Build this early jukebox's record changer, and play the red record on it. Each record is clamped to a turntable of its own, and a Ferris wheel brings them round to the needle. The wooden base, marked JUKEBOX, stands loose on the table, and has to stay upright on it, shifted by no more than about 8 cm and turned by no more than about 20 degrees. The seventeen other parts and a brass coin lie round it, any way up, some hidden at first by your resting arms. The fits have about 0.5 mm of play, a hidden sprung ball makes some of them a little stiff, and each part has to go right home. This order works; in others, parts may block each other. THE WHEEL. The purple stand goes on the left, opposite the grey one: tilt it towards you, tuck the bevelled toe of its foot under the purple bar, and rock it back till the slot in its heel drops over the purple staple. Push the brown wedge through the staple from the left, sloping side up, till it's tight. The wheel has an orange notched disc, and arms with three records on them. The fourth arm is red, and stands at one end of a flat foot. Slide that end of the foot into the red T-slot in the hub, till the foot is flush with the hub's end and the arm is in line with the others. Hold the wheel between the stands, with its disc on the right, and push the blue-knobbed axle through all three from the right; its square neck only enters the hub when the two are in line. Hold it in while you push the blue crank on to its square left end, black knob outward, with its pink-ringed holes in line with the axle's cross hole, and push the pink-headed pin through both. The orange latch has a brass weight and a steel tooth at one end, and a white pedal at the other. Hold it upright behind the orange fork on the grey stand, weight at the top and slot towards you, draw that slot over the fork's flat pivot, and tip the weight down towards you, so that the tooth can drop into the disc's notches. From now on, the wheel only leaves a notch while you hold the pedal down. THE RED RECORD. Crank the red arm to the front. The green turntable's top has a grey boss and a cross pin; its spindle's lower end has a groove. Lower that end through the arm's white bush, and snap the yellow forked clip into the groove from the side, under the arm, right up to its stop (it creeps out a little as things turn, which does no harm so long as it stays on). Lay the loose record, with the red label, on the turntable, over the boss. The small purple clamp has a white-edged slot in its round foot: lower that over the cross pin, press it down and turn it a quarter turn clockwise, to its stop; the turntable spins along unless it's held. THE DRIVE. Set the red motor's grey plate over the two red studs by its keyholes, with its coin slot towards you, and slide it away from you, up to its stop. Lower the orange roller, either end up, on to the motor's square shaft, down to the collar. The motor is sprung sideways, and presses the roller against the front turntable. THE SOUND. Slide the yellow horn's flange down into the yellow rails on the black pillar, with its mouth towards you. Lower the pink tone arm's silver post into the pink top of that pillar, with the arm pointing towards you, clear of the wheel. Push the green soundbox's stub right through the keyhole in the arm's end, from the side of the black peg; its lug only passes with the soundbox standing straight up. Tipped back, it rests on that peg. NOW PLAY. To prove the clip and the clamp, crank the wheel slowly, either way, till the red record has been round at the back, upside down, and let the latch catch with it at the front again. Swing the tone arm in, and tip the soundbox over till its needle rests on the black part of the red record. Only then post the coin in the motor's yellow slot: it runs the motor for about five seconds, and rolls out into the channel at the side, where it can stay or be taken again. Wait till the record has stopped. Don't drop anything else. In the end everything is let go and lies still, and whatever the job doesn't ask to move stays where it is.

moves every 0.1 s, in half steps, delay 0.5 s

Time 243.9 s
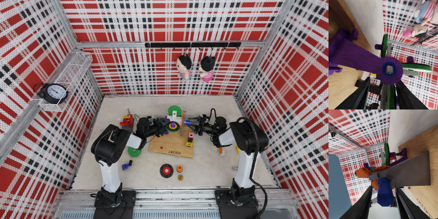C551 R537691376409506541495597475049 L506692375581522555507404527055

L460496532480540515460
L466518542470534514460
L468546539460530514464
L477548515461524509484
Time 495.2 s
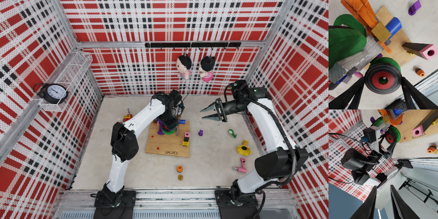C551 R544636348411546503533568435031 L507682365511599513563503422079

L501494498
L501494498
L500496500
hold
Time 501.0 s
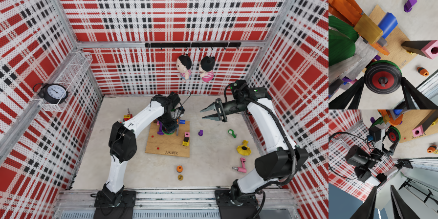C551 R544636348411546503533568435031 L507686364515598511556501417079

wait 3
L499500502
hold
L499498502500498500514
L499498502500498500510
L499498502500498500509
hold
hold
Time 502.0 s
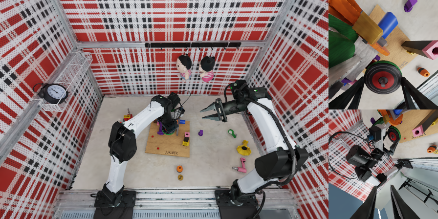C551 R544636348411546503533568435031 L507686364515598511556501417079

hold
hold
hold
hold
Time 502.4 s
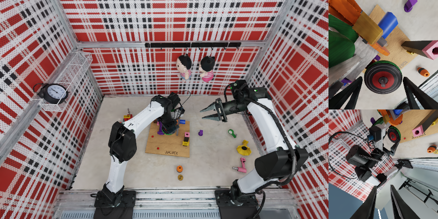C551 R544636348411546503533568435031 L507686364515598511556501417089

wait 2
R505510504507496498515 L495470496
R508520506512490495515 L491440492
R513540513523480491508 L491444495
R518558520530472486500 L492468494
R521572525537466484500 L490498490495500503500
R524574525541462482500 L494506492495500503500
R523570522545460483500 L498506496
R525568520545460483500 L498504499
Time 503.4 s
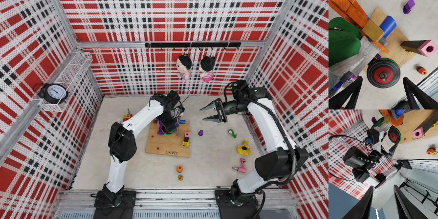C551 R545637348411546503535571439045 L507681365516598512556501417089

R525568520545460483500 L500504500
R525570520545460483500 L500504500
R525574520544460482500
R526578522541460482500
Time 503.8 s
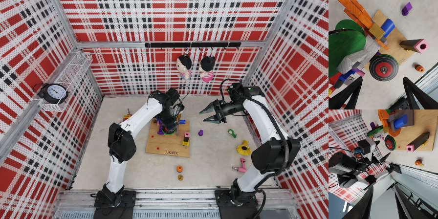C551 R547646352414552498547577457045 L506678364515598512557501418089

R527582524541458482500 L502504501
R528584526541458482500
R527584524542458480500
R527582524544460482500
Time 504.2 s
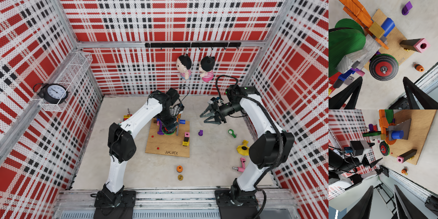C551 R551656355420560495560579489045 L506679364515598512557501418089

R527582524544460482500
R527582527542460483500
R527584530541460482500
R527584530541460482500
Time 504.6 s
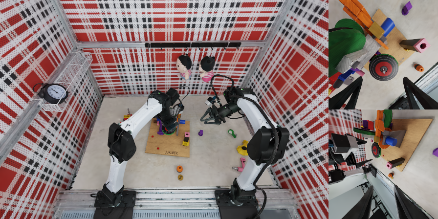C551 R554665357425566493565575513045 L506679364515598512557501418089

R527584530541460482500
R527582530544460482500
R529582531544460482500
R529582531542460480500
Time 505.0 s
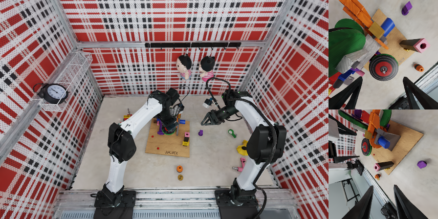C551 R558676361433574495565562544045 L506679364515598511557501418089

R529580531542460480500
R527582533541460482500
R522562523529472487500
R519558524527474489500
